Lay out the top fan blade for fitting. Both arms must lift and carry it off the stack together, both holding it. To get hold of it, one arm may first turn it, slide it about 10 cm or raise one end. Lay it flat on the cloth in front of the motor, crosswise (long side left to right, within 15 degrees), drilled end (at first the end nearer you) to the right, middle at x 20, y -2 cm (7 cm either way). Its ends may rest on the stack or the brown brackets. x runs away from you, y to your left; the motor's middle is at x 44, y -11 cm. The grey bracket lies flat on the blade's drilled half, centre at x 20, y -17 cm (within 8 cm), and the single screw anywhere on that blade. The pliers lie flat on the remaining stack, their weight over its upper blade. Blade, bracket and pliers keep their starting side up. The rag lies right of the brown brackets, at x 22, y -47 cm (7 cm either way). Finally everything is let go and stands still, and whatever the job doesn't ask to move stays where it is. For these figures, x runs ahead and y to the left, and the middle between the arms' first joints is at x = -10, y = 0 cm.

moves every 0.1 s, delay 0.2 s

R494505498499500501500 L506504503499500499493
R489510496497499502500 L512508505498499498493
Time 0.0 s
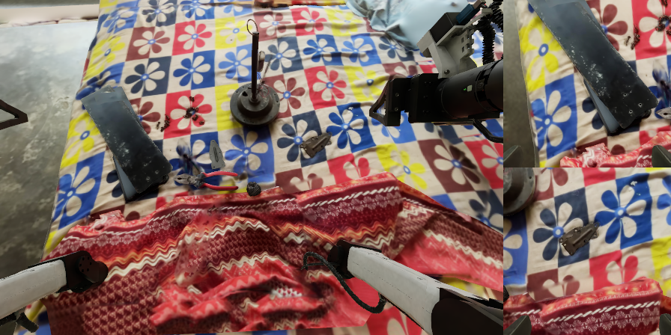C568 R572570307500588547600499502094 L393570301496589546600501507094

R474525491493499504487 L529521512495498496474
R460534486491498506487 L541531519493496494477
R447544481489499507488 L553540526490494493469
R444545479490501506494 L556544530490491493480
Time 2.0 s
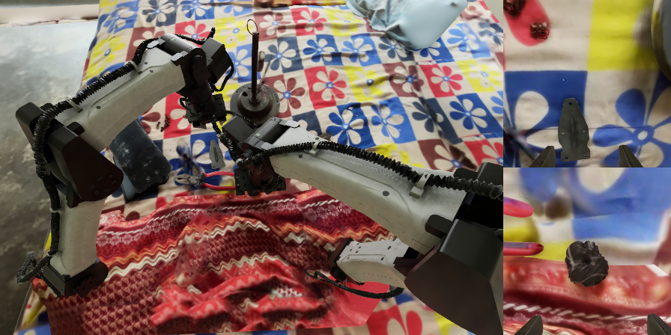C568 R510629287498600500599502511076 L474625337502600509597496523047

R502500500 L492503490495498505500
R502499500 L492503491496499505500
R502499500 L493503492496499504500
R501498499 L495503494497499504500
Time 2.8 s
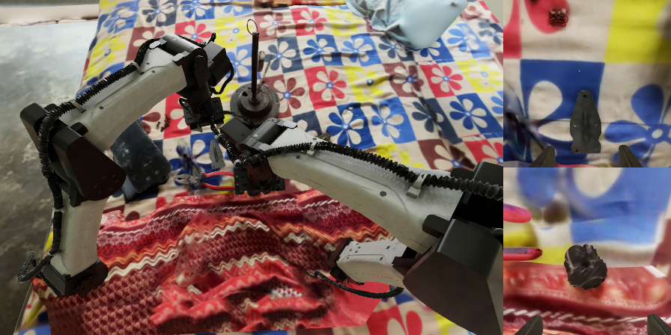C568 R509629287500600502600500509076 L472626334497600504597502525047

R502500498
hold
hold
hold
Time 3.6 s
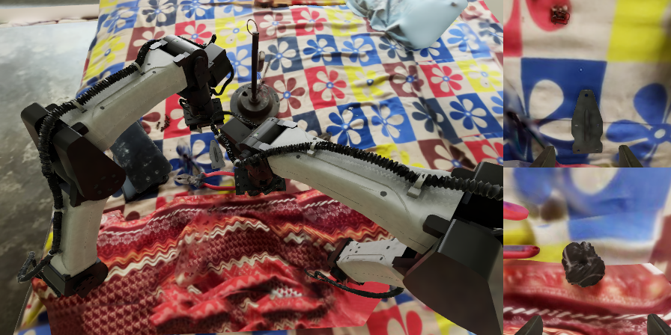C568 R510629287501600501600499509076 L471627334496600503597503525047

L501498501
R499508500499497500500 L500506502
R498516501499495500500 L500513502500499500500
R498526501499495500500 L500530504501499500494
R497533501500496501500 L501542508502498499494
R497533502501497502500 L502543509503498498500
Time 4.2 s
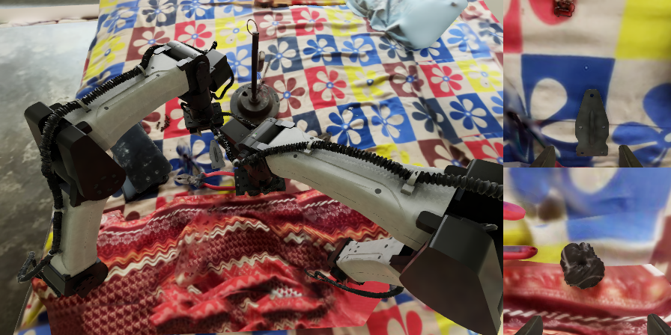C568 R510631287502600499599498510076 L470632332494600500597506525044

R496529503502497503500 L505532513505498497500
R494523505503497504500 L507521515506499496500
R495521504502497504500 L506516513505499497500
R495516504502498503500 L504516510504499498500
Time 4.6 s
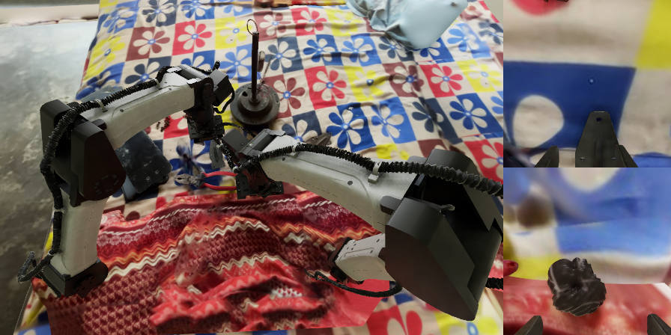C568 R511639286503600498599497511076 L470642331493600499597507525041

R496511503501498503500 L503515508503499498500
R497508502501498502500 L502516507
R498506501501498502500 L502515507
R499506500 L502512507
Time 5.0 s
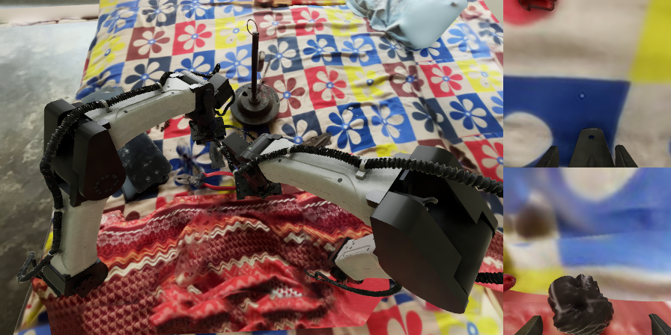C568 R510642287502600499599498511076 L470646332495600501597505525041

R499506500 L501510506
R499505500 L501509505
R499503500 L501509504
R499502500 L501509504
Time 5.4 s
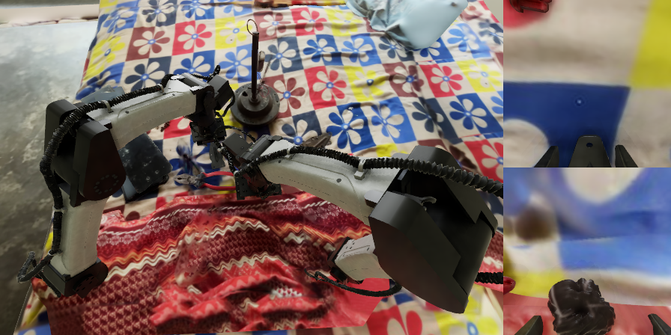C568 R510643287501600500599499512076 L471647333495600502597504525041

L500509504
L500509503
L501508503
L501508503
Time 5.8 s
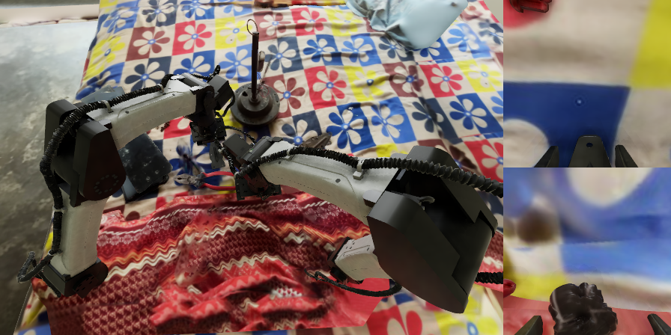C568 R509643287501600501599499513076 L471647333495600502597504525041

L501508503
L501508503
L501508503
L501508503
R500500500500500500492 L501504503500499500493
R501500500500500500492 L501500503500499500493
R501500500500500500488 L501500503500499500491
R500500500500500500492 L502500503500499499494
R500499500500500500488 L502501503500499499492
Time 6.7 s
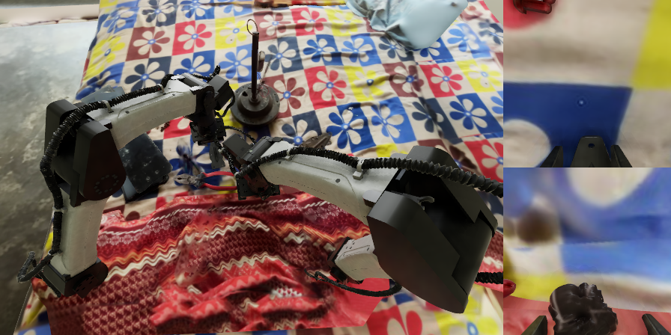C568 R510643287501600500599499513067 L470647333495600502597505525034

R500499501500500500491 L503501503500499499495
R500499500500500500487 L502501503500499499494
R500499501500500500492 L502501503
R499499500500500500488 L502501502500499499493
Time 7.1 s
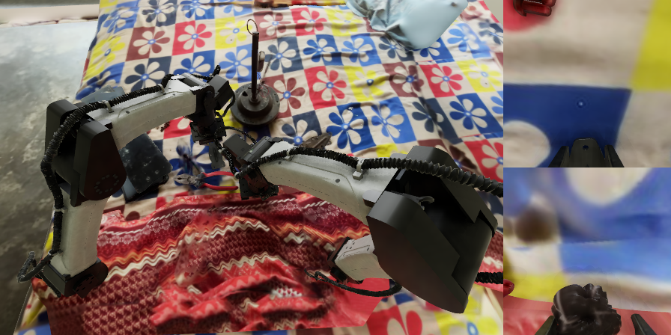C568 R510644287501600500599499513051 L470647333495600503597505525026

R500499500500500500492 L502501501500499499493
R499499500500500500487 L501501500500499499490
R500499501500500500490
R500499501500500500492 L501502500
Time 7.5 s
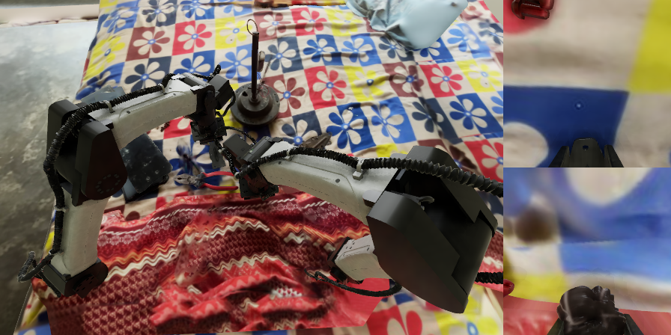C568 R510644287501600500599499513039 L471647333495600503597504526026

R500499500500500500493 L501502500
R499499500500500500494
R499499500500500500494
R500499501500500500504
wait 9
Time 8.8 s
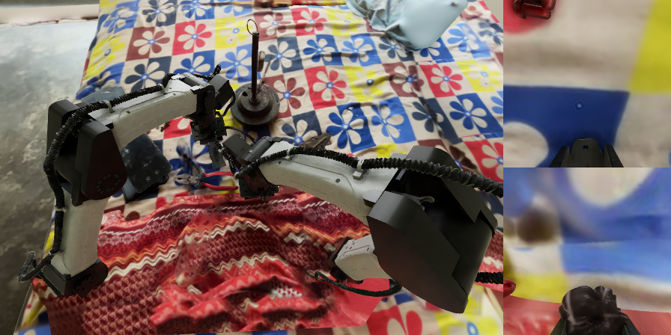C568 R509643287501600501599499513036 L470647333495600503596504526026

hold
R500492499 L500495501
R500484499 L500487501
R509468503 L498468500
R520456506 L496448500
R546460513 L473444495500496500490
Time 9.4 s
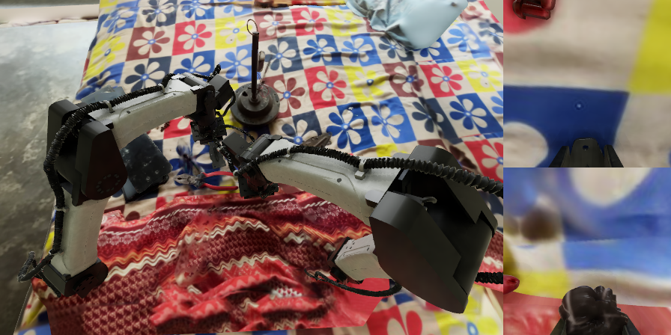C568 R509641287502600500599498514036 L471646334495600503596503526026

R568470521 L448448486498491501490
R584484523 L422460476496486502490
R588496519499496499500 L412461478499484500490
R586500517499493499500 L415463482503484498490
